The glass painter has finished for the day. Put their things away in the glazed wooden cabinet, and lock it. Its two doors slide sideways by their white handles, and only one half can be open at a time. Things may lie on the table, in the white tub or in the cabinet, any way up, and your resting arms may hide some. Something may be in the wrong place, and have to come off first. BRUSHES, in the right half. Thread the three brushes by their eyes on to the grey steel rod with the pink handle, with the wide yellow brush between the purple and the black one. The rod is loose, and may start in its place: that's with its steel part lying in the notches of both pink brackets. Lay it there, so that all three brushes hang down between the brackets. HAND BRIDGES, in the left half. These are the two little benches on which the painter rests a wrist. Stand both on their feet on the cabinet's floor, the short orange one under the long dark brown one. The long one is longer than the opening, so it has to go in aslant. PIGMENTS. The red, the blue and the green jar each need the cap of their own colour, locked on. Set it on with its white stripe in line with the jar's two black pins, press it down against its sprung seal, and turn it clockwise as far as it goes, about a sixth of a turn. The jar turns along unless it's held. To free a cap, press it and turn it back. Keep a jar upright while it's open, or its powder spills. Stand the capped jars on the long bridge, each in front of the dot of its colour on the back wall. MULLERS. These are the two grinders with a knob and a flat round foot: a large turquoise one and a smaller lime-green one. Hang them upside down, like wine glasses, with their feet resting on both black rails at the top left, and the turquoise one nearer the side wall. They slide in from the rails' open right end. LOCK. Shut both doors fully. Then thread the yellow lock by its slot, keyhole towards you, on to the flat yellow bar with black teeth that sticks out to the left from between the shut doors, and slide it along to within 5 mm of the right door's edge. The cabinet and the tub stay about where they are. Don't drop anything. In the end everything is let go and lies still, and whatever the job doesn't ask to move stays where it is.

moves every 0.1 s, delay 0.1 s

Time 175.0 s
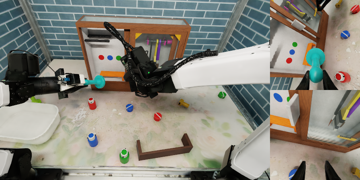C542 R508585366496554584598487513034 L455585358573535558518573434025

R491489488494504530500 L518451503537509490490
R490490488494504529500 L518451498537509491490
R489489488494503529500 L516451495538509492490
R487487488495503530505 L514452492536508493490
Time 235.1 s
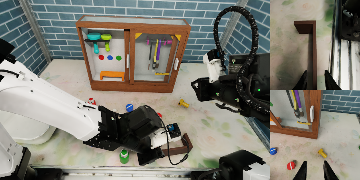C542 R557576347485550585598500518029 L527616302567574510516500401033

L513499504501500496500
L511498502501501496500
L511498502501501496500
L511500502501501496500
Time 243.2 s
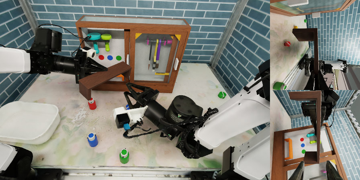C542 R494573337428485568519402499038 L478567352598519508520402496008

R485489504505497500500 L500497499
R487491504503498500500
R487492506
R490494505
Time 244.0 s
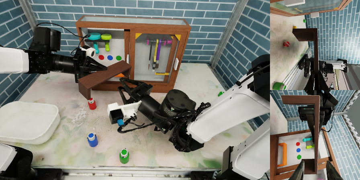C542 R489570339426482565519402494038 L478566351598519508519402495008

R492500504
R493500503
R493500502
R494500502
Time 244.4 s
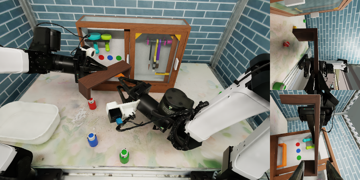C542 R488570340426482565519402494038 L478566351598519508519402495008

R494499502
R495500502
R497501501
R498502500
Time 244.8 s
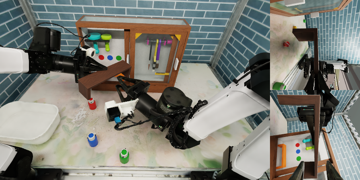C542 R487569340426482565519402494038 L478566351598519508519402495008

hold
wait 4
R498498501
R497497502
R494496504
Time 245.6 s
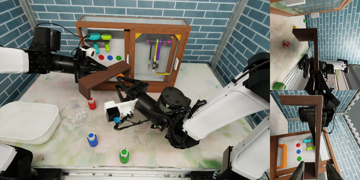C542 R486569341426483565518402494038 L478566351598519508519402495008

R492497506
R490498508499500500500
R490499508
R492500507
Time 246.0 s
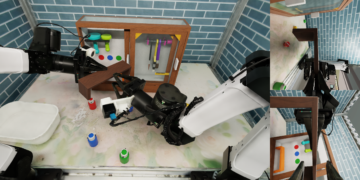C542 R483568342426481565519402494038 L478566351598519508520402495008

R494500507
R495500507
R495500507
R496501505
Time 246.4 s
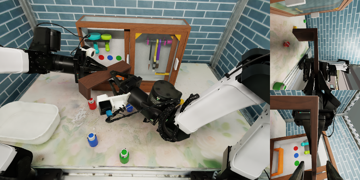C542 R481567344426482565519402494038 L478566351598519508520402495008

R497501505
R497501505
R498501504
R499501503
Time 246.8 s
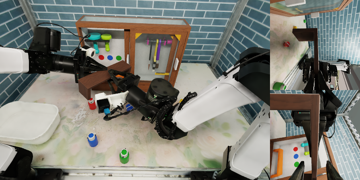C542 R479566345426482565519402494038 L478566351598519508520402495008

R501502502
R501502502
R501501502
R501501501
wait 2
R501500501499500501462
R501500501499500501462
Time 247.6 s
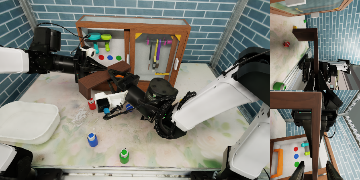C542 R479567346426482565518402494028 L478566351598519508520402495008

R500500500499500501483
R500500500500500501493
R500500500500500500493
R500500500500500500493
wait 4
L500500500500500500514
L500500500500500500505
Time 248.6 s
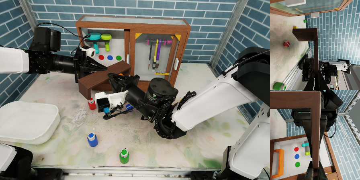C542 R479567346426483565519402496008 L478566351598519508519402495008

hold
R501498500
R501497500
R501497500
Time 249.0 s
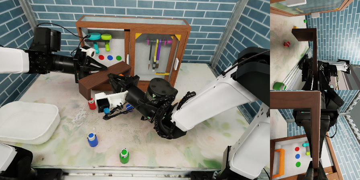C542 R479568346426483565518402496008 L478567351598519508520402495013

R501497500
R501497500 L500500500500500500505
R501498500 L500500500500500500505
R501498499
R500498499
R500498499
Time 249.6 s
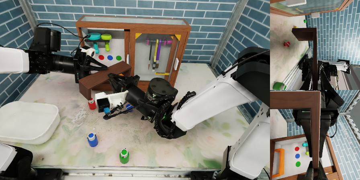C542 R479568346426483565518402496008 L478567351598519508520402495017

R500498499
R500498499 L498499499500500500505
R500498499 L495499499500500500505
R500498499 L490498499
R500498499 L486496498
R500498499 L481492497
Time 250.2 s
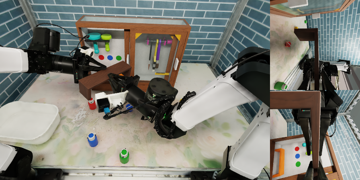C542 R479568346426483565518402496008 L476567352598520509520402495021

R500498499 L479490495
R500498499 L473484496499499499500
R501498499 L469481497498498499500
R496501503500501500493 L469479498496496498500
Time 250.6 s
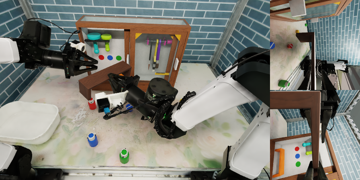C542 R479568346426483565518402496008 L468562354597520514522403492021

R492504506500502499493 L470476499496495498500
R482512514499504496493 L475478498494495497500
R474521522498506493493 L478478500494495497500
R478522519498505493493 L488485497494497497500
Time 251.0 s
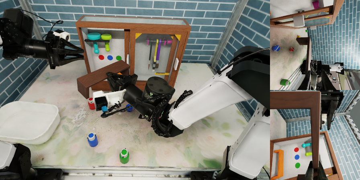C542 R477568348426483566519402496008 L458554358595521522523403492021

R480529521497506491493 L493490496494499496500
R480532523497507490493 L496494495495500496500
R475535529497508489493 L495492497496499496500
R482530523497507490493 L497493498497500497500
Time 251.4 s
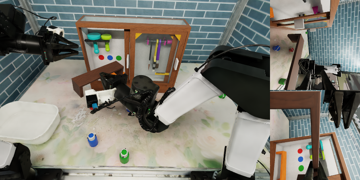C542 R470573354428488569514401497008 L454551358594522525523403495021

R486531526497506490493 L499494497497500497500
R488531529497506490493 L500495496497501497500
R485533534497506490493 L500497496497501497500
R490532529497506490493 L500497496497501497500
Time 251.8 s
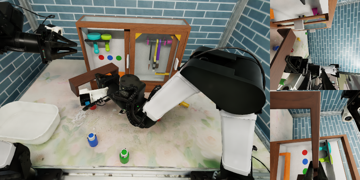C542 R464579361430493572509400499008 L454550358594522526524403496021

R493529526497505491493 L500497497497501497500
R495525523498504492493 L500498497498501497500
R495522523498504493493 L500499498498501497500
R497521520498504493493
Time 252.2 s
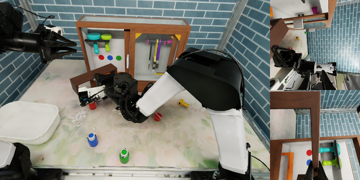C542 R461584368433497574504400500008 L454549358595521525522402497021

R497521516498503493493
R498519513499502494493
R498518513499502494493
R499518513499502495493
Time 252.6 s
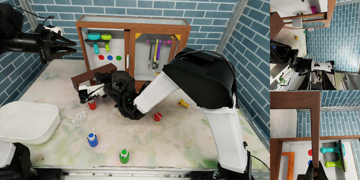C542 R460586372434499575502400501008 L454549357595519524520402498021

R498516513499502495493
R498516513499502495493
R498516511499501495493
R499515508499501495493
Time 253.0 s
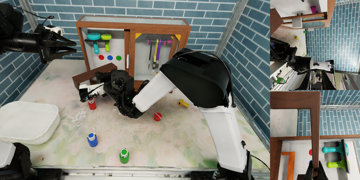C542 R460587375435500576502400501008 L454549357595519524520402498021

R499515505499501495493
R499514504499500495493
R499513504499500496493
R499513504499500496493
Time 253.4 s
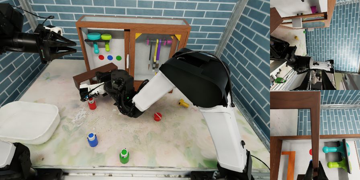C542 R460588376436500577501400501008 L454549357595519524520402498021

R499512503499500496493
R499508502
R499503501
hold
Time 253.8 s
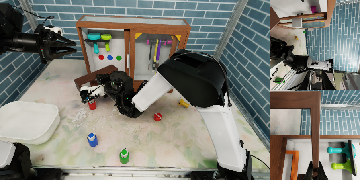C542 R460591377436504577497400503008 L454549357595519524520402498021

hold
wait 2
R502499502
R503498504501501501493
R507496510501501502493
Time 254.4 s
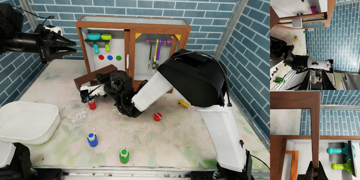C542 R460591377436504577497400502008 L454549357595519524520402498021

R509494514502502503493
R512495519502502503493
R514495522501502503493
R515495521501502503493
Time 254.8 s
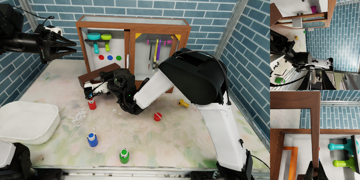C542 R463591382438504578497400502008 L454549357595519524520402498021

R515494519502502504493
R516493514502504503493
R517491511502505503493
R514494509501507503493
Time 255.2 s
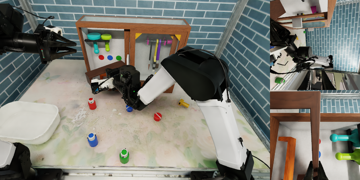C542 R469592389441503581498400502008 L454549357595519524520402498022

R513497509500508502493
R510499506500509501493
R507501505500510501493
R507501507500512501493
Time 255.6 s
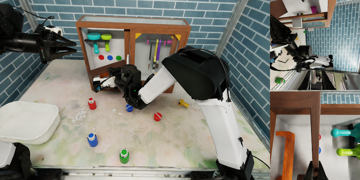C542 R472592391445503583498400502008 L454549357595519524520402498022

R507501508500513501493
R506500507500513501493
R504500505499512501493
R503500505499512500493
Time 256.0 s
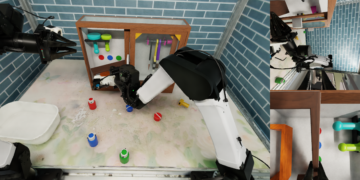C542 R474592394454502589498400502008 L454549357595519524520402498022

R504501505499513500493
R504503505499513500493
R504504504499513500493
R504505504498513500493
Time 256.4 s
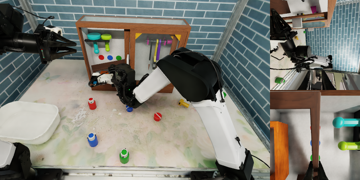C542 R474591396463502593499400501008 L454549357595519524520402498022

R503503504498513500493
R503502503499513500493
R502503503499513500493
R503505503498513499493
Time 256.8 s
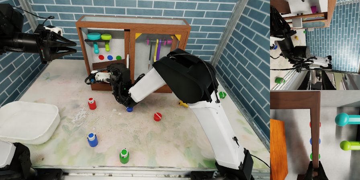C542 R474590399474502596499400501008 L454549357595519524520402498022

R503506503498513499493
R503506502498513499493
R502506502498513500493
R501507502498512499493
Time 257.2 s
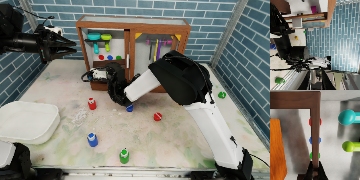C542 R474591401484501599499400501008 L454549357595519524520402498022

R501508502498512499493
R502509502498512499493
R501511501498512499493
R503514501499511500493
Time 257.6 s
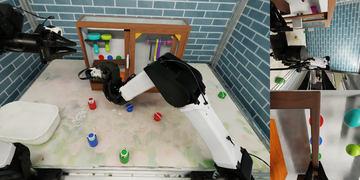C542 R474591403494501600499400501008 L454549357595519524520402498022

R504516501500509501493
R504520501499506501493
R502520500500504501493
R502517498500503502493
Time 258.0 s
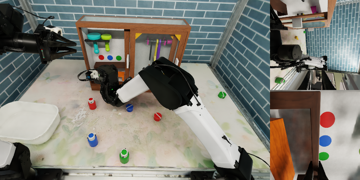C542 R474597404500502600498400502008 L454549357595519524520402498022

R502512496501503502493
R503509495501503502493
R503505495501503503493
R502506494501502502493
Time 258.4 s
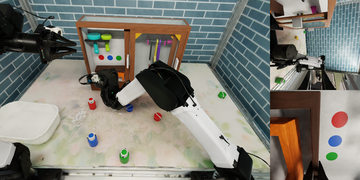C542 R474601404501503600497400503008 L454549357595519524520402498022

R502507493
R501508492
R502510492
R501508493
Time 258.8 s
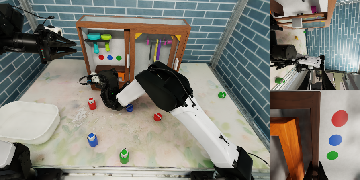C542 R474602404501502600498400502008 L454549357595519524520402498022

R500505494
R500505494
R500505494
R500505495
R500505494
R500505494
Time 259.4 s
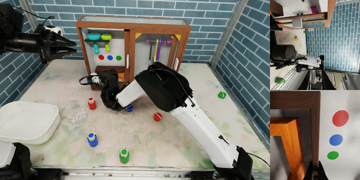C542 R474602404502502600499400502008 L454549357595519524520402498022

R500504495
R501503497
R502503498
R502503500
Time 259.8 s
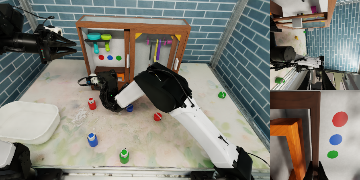C542 R474602403502502600498400502008 L454549357595519524520402498022

R502503500
R501503500
R501502500
hold
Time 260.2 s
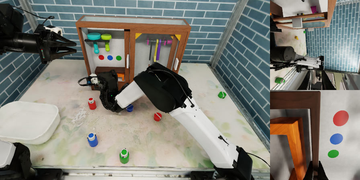C542 R474603403503502600499400502008 L454549357595519524520402498022

hold
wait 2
R500500500500499500514
hold
hold
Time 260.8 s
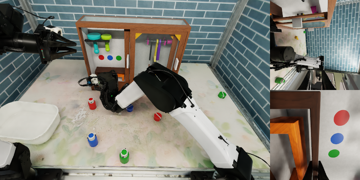C542 R474603403503502600499400502015 L454549357595519524520402498022

R500500500499499500490
R500500500499500500490
R500500500499500500494
hold
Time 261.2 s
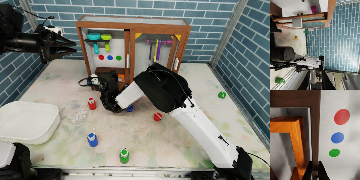C542 R474603402503502600500400502011 L454549357595519524520402498022

hold
hold
hold
R499498500
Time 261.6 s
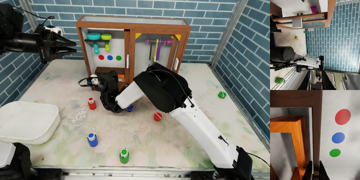C542 R474604402503502600500400502011 L454549357595519524520402498022

R499497500
R499497501
R500498501
R500498501500500499505
R499498500500499499505
R499497500
R499496500
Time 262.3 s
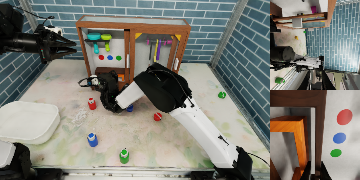C542 R474604402503503600499400503015 L454549357595519524520402498022

R499496500
R499496500
R499496500
R499495499
R499491498502500501500
R500486497502500502500
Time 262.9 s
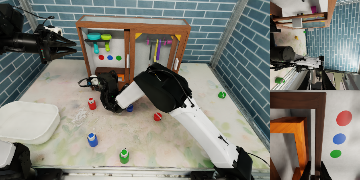C542 R474604402502503600498400503015 L454549357595519524520402498022

R501488494502501502500
R502491490
R501492484
R500491478502501502500
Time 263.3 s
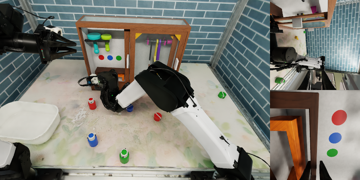C542 R474603401501503600498400503015 L454549357595519524520402498022

R500485473502501504500
R502482469503502505500
R502482465501503506500
R502484462500503508500
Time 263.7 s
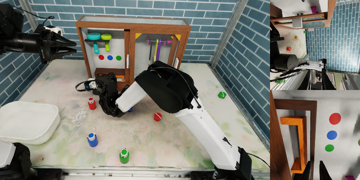C542 R473601393499504600495400504015 L454549357595519524520402498022

R502486462497502511500
R503489463495502513500
R503492465492501516507
R501494466489500518507
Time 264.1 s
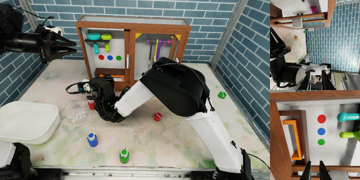C542 R471594380496506600504400507017 L454549357595519524520402498022

R500499468487499521508
R499504469485498522500
R499510472483498522506
R497515473482496522500
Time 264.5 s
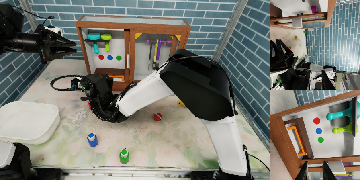C542 R469589370489515598524405517026 L454549357595519524520402498022

R496517474482496523506
R495519475482495523505
R493519477483495523506
R493518478483495524500
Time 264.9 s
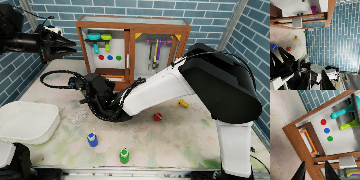C542 R468590363479527594543416534034 L454549357595519524520402498022

R492518480483495524506
R491517481483495525505
R490517484483495525507
R489517485483494526500
